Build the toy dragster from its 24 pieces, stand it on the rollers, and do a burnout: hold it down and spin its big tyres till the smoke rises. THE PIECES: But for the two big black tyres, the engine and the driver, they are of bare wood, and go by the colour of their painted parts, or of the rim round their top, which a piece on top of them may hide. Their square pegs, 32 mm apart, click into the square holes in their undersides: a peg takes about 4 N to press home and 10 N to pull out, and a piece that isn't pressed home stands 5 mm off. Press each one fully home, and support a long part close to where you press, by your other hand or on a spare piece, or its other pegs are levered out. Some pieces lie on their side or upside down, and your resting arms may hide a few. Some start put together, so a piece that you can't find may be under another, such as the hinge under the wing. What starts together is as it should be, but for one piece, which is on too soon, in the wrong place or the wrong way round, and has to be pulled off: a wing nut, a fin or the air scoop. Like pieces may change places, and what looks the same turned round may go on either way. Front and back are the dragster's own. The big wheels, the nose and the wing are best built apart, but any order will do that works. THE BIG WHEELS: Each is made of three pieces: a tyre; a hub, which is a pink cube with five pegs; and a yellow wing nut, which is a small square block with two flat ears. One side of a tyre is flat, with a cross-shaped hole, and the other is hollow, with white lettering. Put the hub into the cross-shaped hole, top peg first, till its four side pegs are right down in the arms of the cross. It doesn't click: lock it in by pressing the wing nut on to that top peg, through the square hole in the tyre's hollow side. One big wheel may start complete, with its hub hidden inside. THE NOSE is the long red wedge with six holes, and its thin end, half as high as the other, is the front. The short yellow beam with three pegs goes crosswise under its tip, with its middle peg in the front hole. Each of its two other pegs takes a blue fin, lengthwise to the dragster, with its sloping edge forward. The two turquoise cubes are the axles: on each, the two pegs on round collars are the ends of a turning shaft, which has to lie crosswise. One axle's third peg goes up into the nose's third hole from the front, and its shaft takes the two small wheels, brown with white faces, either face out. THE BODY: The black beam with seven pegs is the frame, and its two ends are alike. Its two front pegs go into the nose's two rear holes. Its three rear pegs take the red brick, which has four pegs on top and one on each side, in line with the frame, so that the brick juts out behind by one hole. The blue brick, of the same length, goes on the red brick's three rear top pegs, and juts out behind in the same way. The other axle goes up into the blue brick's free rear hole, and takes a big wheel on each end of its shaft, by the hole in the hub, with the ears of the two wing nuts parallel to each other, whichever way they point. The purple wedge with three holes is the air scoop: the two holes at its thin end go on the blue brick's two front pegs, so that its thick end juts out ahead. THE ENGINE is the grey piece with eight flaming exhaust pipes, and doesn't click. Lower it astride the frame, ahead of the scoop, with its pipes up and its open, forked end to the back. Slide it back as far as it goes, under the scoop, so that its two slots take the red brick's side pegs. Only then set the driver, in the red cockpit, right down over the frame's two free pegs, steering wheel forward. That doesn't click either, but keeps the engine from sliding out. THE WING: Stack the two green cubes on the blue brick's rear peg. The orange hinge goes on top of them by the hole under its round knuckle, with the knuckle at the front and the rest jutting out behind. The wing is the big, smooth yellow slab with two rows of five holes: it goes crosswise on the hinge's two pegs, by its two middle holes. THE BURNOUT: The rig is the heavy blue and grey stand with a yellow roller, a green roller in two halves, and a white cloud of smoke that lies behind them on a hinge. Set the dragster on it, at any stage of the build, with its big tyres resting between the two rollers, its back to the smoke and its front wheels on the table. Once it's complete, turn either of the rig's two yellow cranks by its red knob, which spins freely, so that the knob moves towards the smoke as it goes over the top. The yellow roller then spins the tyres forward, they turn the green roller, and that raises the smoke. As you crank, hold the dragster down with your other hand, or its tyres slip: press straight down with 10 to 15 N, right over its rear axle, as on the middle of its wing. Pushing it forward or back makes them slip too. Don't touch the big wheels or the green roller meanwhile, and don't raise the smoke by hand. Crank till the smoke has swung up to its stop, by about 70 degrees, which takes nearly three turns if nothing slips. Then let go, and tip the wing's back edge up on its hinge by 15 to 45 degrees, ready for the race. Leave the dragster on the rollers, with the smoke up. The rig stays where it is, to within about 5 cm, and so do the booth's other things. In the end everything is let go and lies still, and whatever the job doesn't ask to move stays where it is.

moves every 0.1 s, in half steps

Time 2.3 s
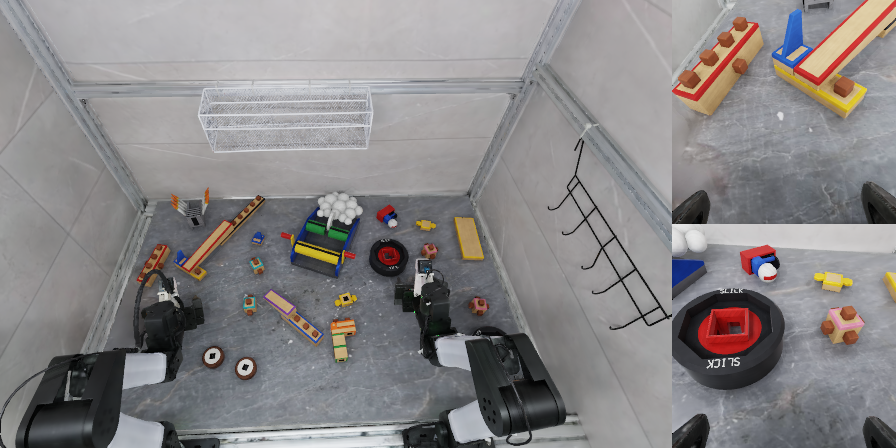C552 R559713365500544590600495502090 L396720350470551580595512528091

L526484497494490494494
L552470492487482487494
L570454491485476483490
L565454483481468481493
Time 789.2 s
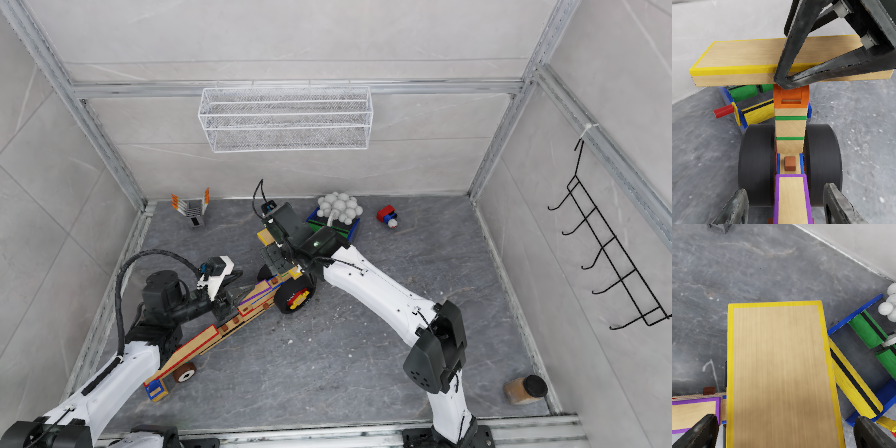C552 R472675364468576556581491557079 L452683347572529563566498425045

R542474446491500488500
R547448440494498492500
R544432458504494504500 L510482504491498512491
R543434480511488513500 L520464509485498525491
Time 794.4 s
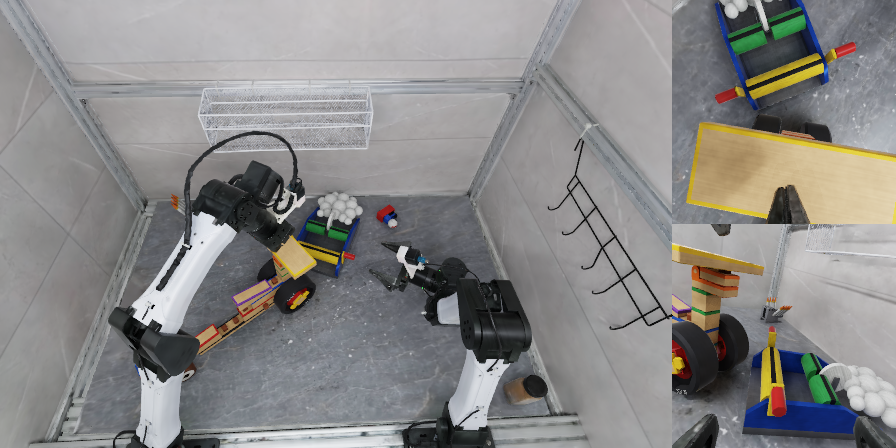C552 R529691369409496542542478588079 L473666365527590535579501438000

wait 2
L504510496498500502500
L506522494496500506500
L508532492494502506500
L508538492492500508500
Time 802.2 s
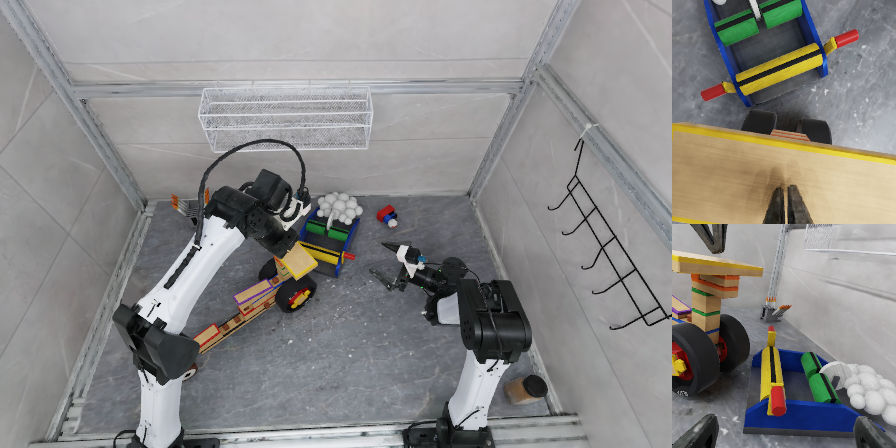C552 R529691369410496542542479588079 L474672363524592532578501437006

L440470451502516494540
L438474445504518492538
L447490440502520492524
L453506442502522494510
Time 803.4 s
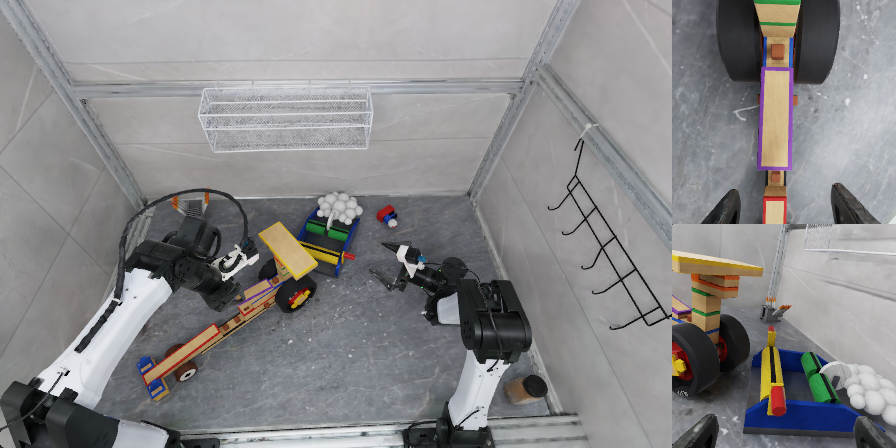C552 R529691369410496542542479588079 L446682338528593524569498427054

L490532498504506498500
L496528502504504498500
L500526504
L502516506
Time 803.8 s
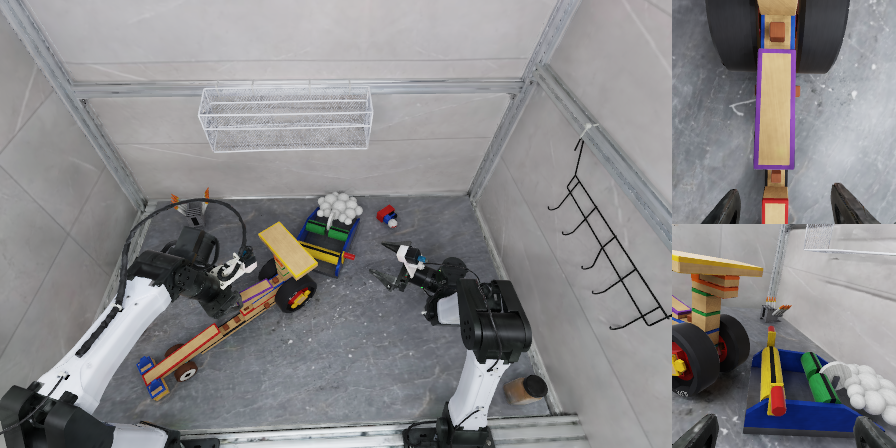C552 R529691369410496542542479588079 L444687336527593524568499427054

L504512508
L506512510
L508516508
L508514506
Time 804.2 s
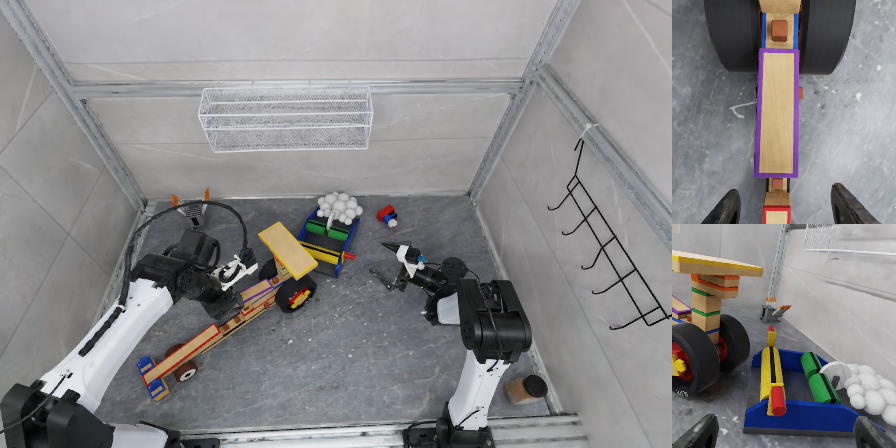C552 R529691369410496542542479588079 L444690337527593525568499427054

L508514508
L510516508
L508514506
L508512504
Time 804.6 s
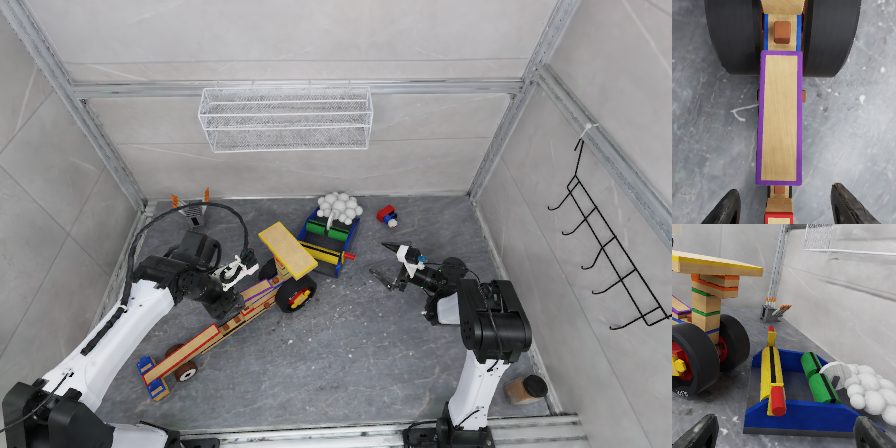C552 R529691369410496542542479588079 L445691338528592526568500427054

L506508504
L504508502
L504510502
L504510502
L504508502
L504510500
L504508500
L506510500
L506508500
L504508500
L504508502
L504508500
L508524508498504504500
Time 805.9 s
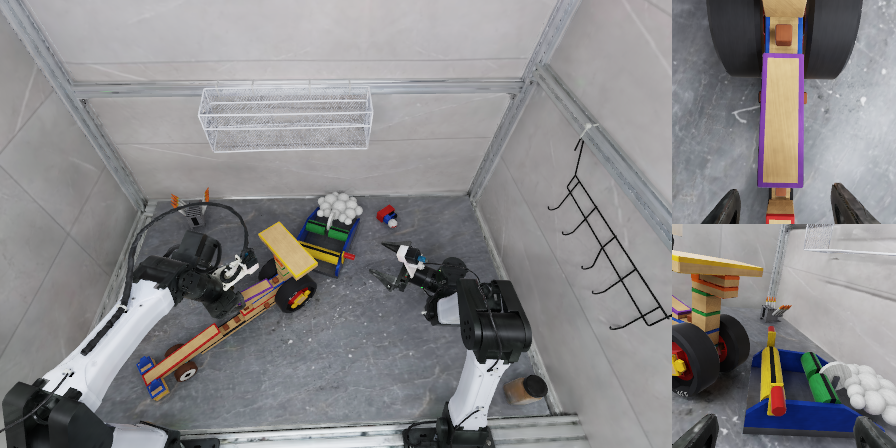C552 R529691369410496542542479588079 L445691338528592527568501427054

L509540514498506506500
L511554521498506508500
L513564523496506506500
L517564523498504504500
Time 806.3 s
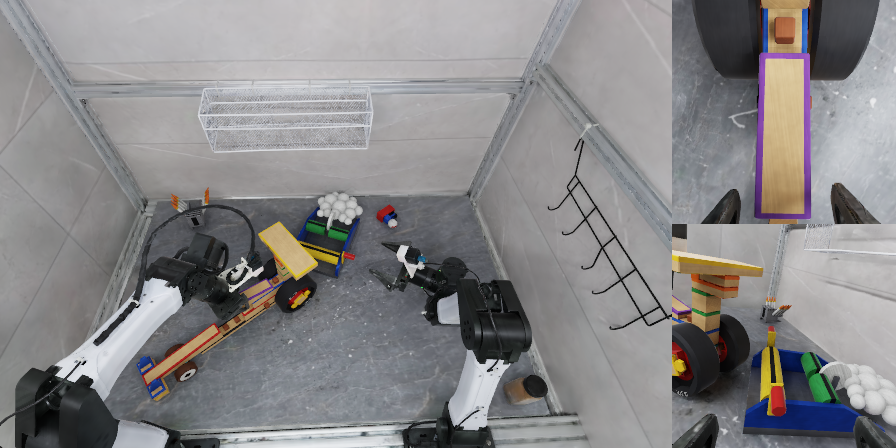C552 R529691369410496542542479588079 L446697340526593525567501426054

L521558521
L519544517
L517538517500502498500
L515536517
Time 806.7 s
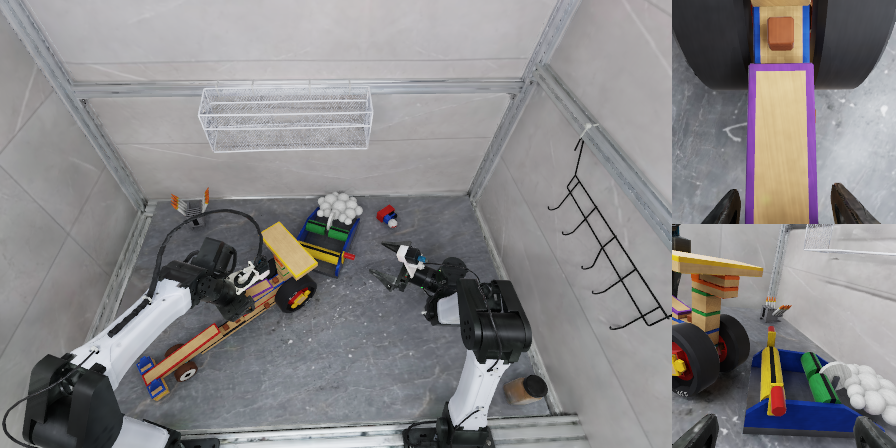C552 R529691369410496542542479588079 L448702342526593526566502425054

L513536513
L514536509
L512532509
L510530506
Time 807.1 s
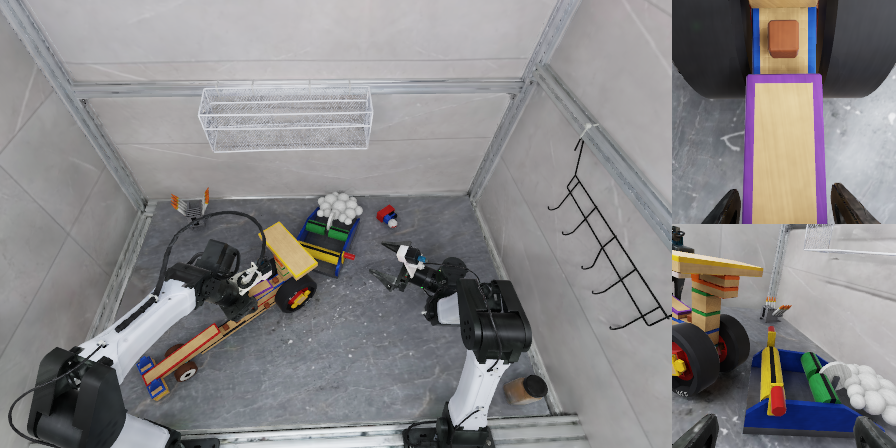C552 R529691369410496542542479588079 L449705343526593526566503425054

L510530506
L510532504
L510532504
L510532502
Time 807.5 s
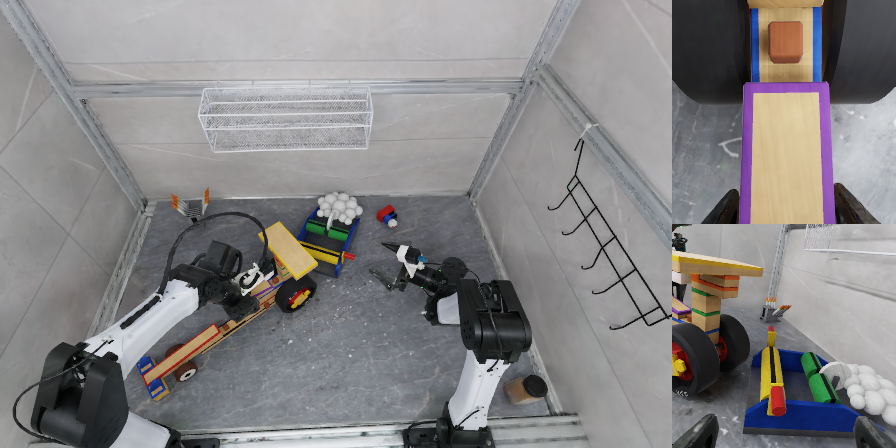C552 R529691369410496542542479588079 L450707344527593527566503425054

L508526502
L506522502
L504518500
L504518500
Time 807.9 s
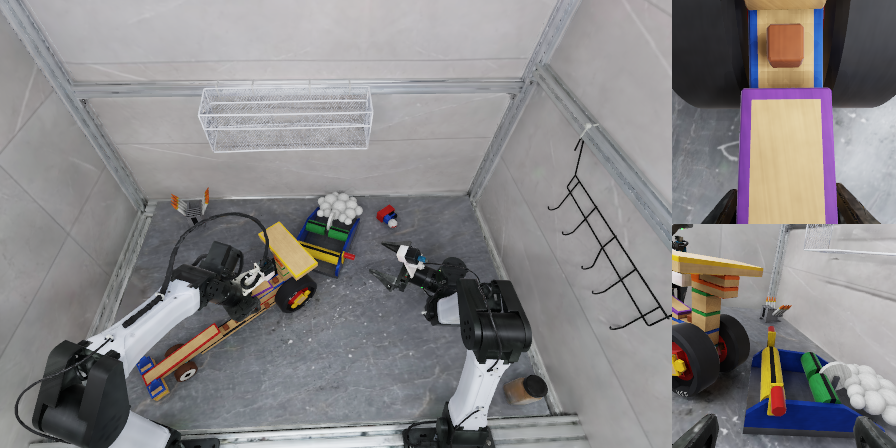C552 R529691369410496542542479588079 L450708344527592527566503425054

L504520498494500500500
L504518498
L504518498
L504518498494500500500
L504520498494500500500
L504518498
L504516498
L504512498
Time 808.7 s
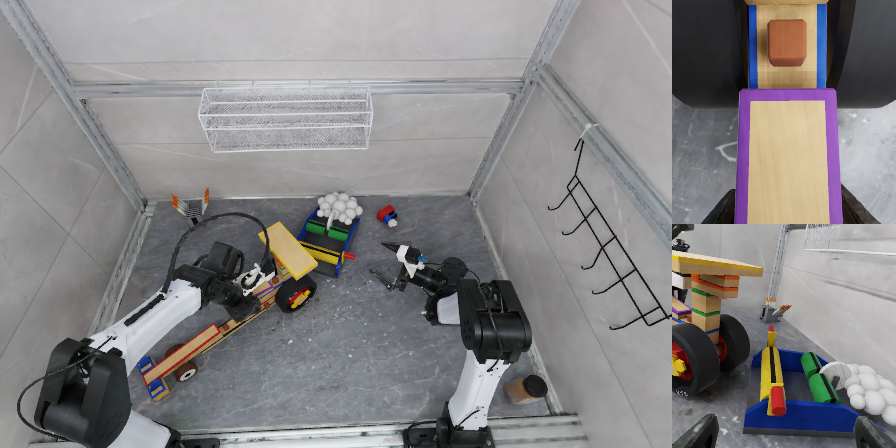C552 R529691369410496542542479588079 L450709344527593526566502425054

L504512498
L504512498
L504512498
L504510498
L502506498
hold
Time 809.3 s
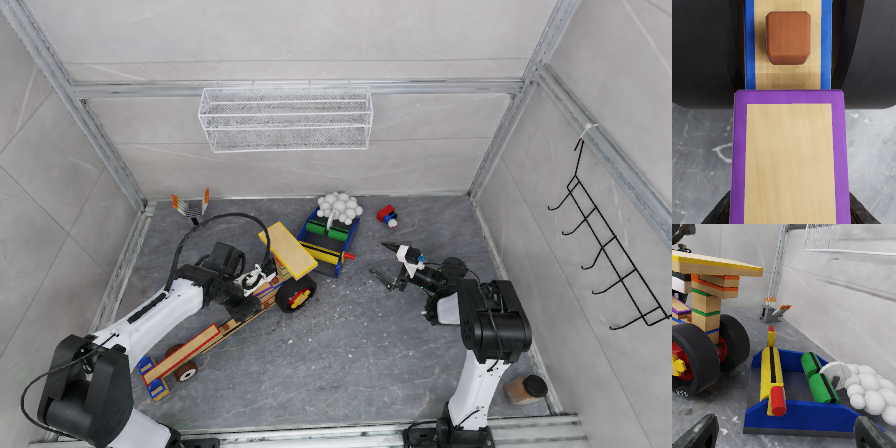C552 R529691369410496542542479588079 L450710344526593525566501425054

hold
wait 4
L502500498500502500460
L502500498500502500460
L500504496498502500462
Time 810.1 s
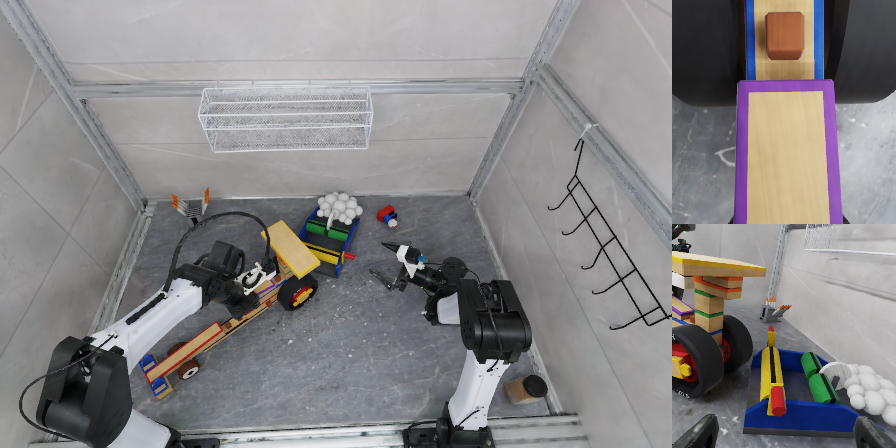C552 R529691369410496542542479588079 L451709345528592526566502425031

L496512494496500502470
L496512494496500502470
L498512494496500502470
L496512494
L496512494
L496512494
L496512494
L496512494
L496512494
L496512494
L496512494
L498512494
L496512494
L496512494
L496512494
L496512494
L506490510506502496490
L515468525514502493490
L521454533521502489490
L524440543527502485490
L524438543527502485490
L524434543527502485490
L522432541525502487490
L520432537523502487490
L518432535523502489490
L517432531521502489490
L515432529518502491490
L513432527516502491490
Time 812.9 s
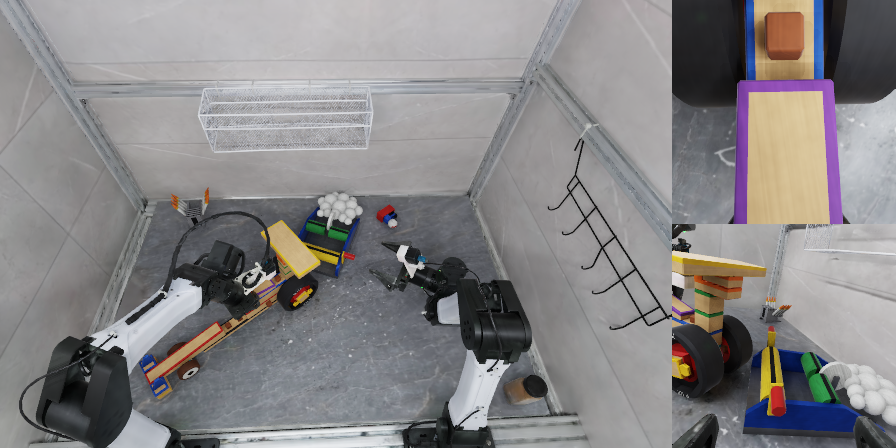C552 R529691369410496542542479588079 L451709345528593526566501425031

L513432525516502493490
L513436525516502493490
L513438525516502493490
L511442525516500493490
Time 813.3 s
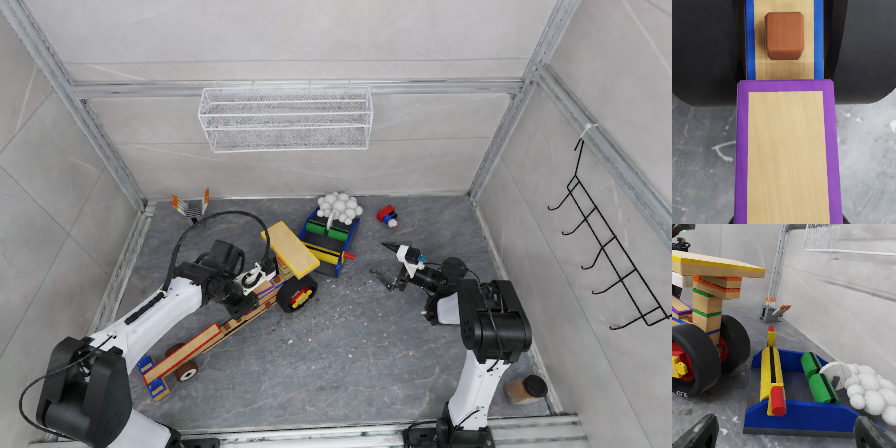C552 R529691369410496542542479588079 L451708344527593524566500425031

L511444525514500493490
L511446525514500495490
L509448522514500495490
L509452522514500495490
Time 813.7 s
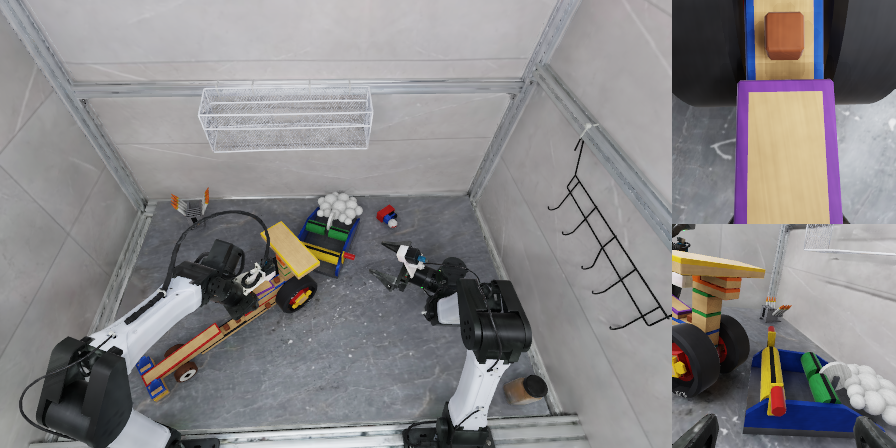C552 R529691369410496542542479588079 L451708343527593523566500425031

L509452522514500495490
L507454520512500495490
L507456520512500495490
L507458518512500497490
L507458518512500497490
L507458518512500497490
L507458518512500497490
L507458518512500497490
L507458518512500497490
L507458518512500497490
L507458520512500497490
L507462520512500495490
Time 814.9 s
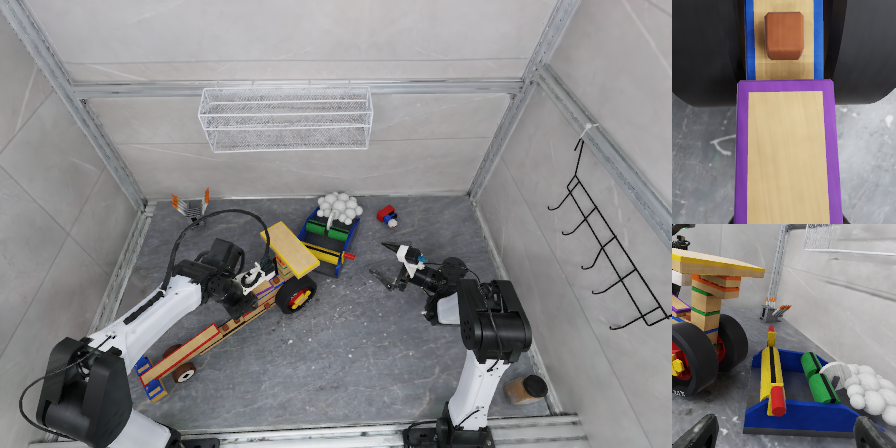C552 R529691369410496542542479588079 L450707343526594522566499425031

L509466522514500495490
L509468522514500495490
L509468524514500495490
L509468526516500495490
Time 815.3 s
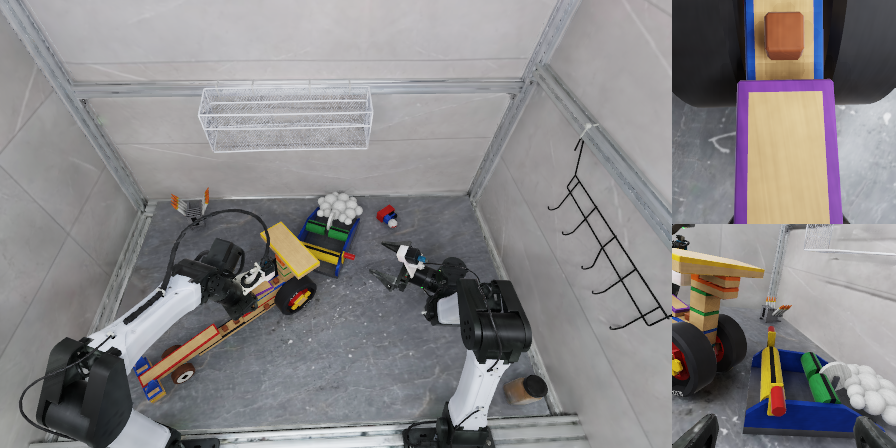C552 R529691369410496542542479588079 L450707342526594521566499425031

L509468526516500493490
L511466527516500493490
L511468527516500493490
L511466527516500493490
L511468527516500493490
L500500500500500500490
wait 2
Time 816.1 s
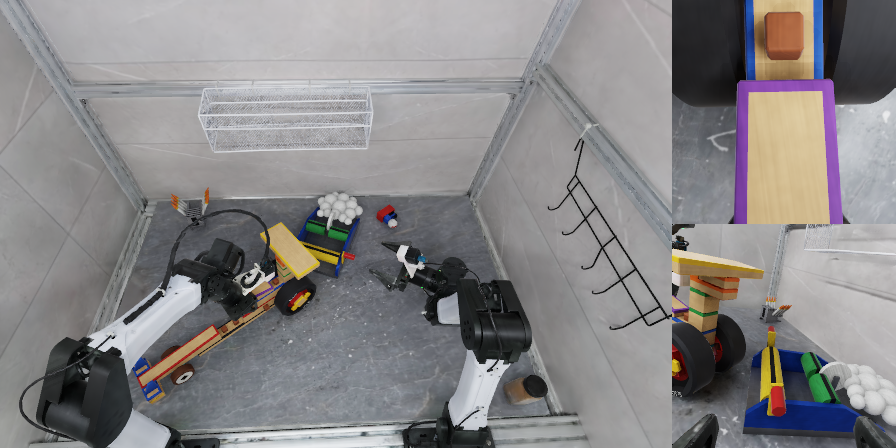C552 R529691369410496542542479588079 L450707342526594520566498425031

L502498504
L502498504
L505488512506500496490
L511476521512500493490
L511476521512500495490
L511478519512500495490
L511476519512500495490
L509478520512500495490
L509478520512502495490
L509478520512502495490
L509478520512500495490
L509478520512500495490
L509478520512500495490
L509478520512502495490
L509478520512502495490
L509478518510502494490
L507478518510500494490
L509478518510502494490
L507478518510502494490
L507478518510500494490
L507478518510502494490
L507478518510502494490
L507478518510502494490
L507478518510500494490
L507478518510500494490
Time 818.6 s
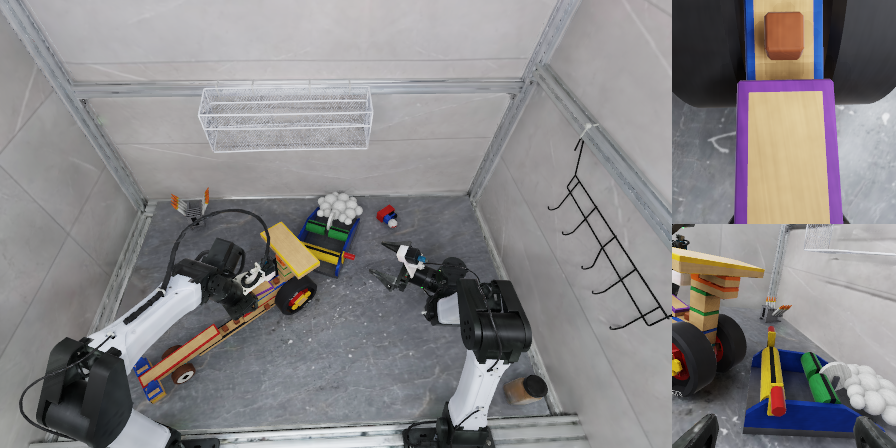C552 R529691369410496542542479588079 L451707342526594521566499425031

L509480516510500494490
L507482516510502494490
L507482516510502494490
L507482516510502494490
L507482514510500494490
L507482514510500494490
L507482514508500494490
L507482512508502494490
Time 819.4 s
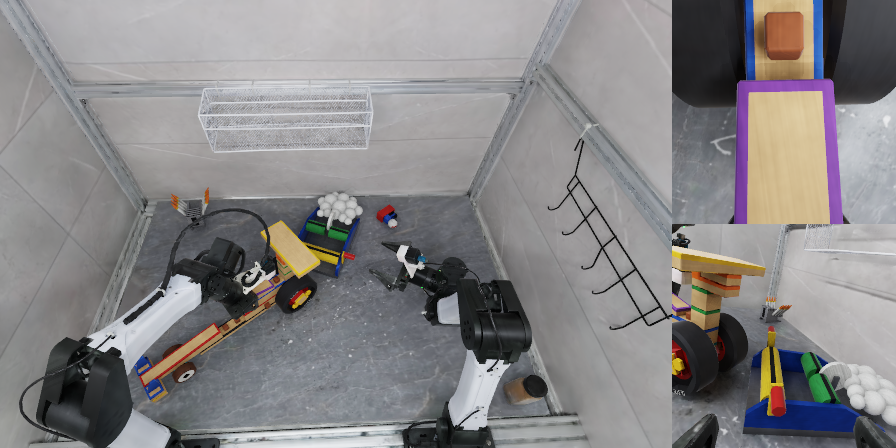C552 R529691369410496542542479588079 L451707343526594522566499425031

L507482512508502494490
L508484510508502494490
L508482510508502494490
L508482510508502494490
L508484510508502494490
L508484510508502494490
L508482510508502494490
L508484510508502494490
L508482510508502494490
L506462498502498494490
L507440488498494494490
L509416488500494492490
L510402490502492492490
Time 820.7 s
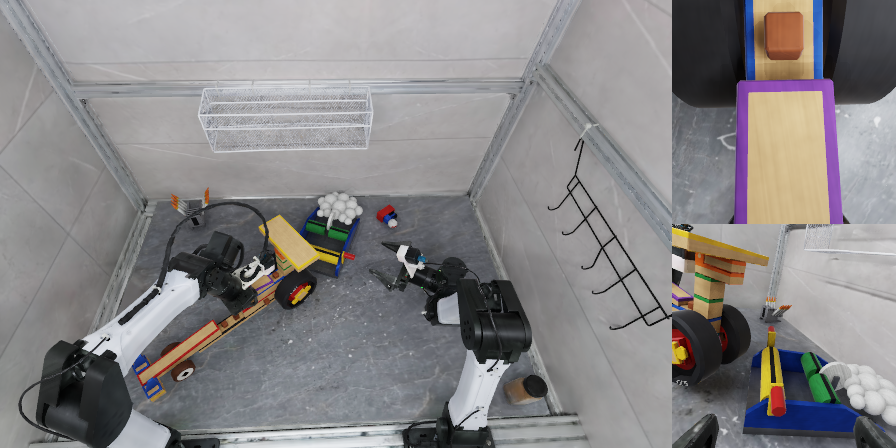C552 R529691369410496542542479588079 L451700343526594522568498427031

L510400494508488494490
L510404498510484498490
L520424509512474501490
L525440521512464505490
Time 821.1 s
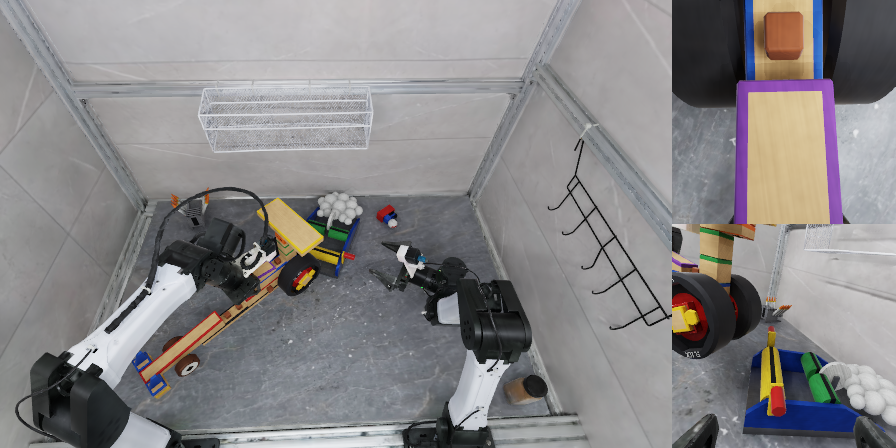C552 R529691369410496542542479588079 L455687345526592528572501431031

L537450530514458503490
L542456540516454499490
L544464552518452497490
L545468560520450497490
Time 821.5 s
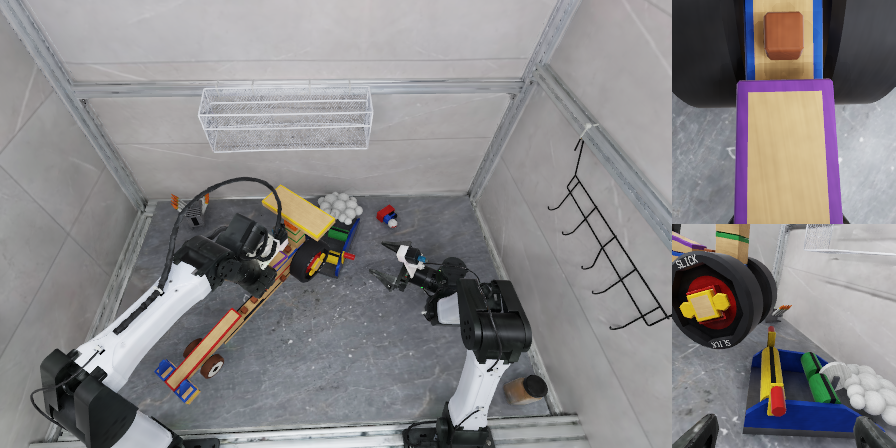C552 R529691369410496542542479588079 L464681347521591536582503443031

L547470576524452495490
L550466590528454491490
L532470580526464493490
L528472585528466493490
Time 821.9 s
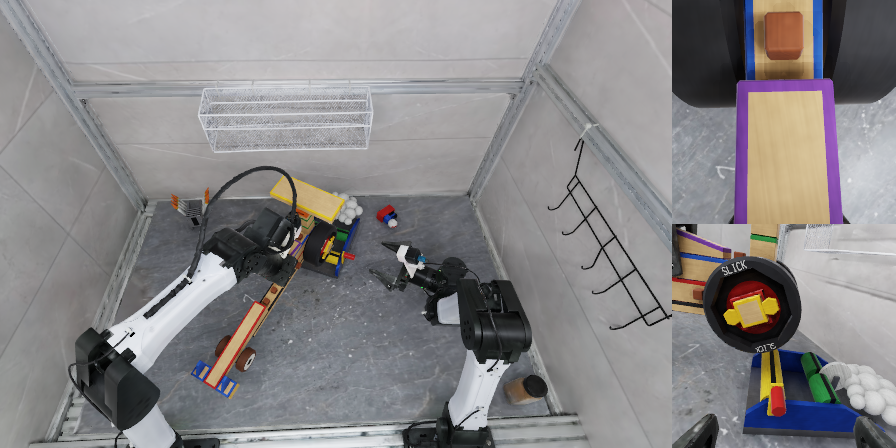C552 R529691369410496542542479588079 L473681355517589542590503457031

L528474585528468493490
L523472575528474495490
L527474575528476495490
L523474571526478497490
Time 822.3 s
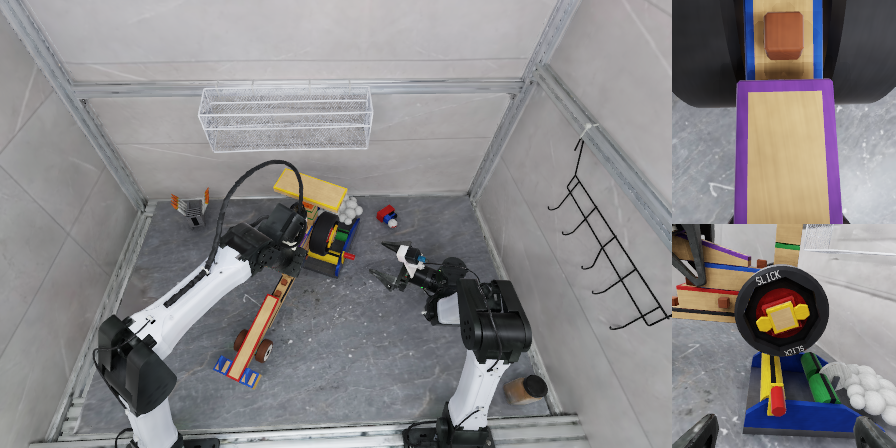C552 R529691369410496542542479588079 L477682361514587546593503465031

L519470567526480497490
L515472565526482497490
L509472558524482499490
L508470554524484499490
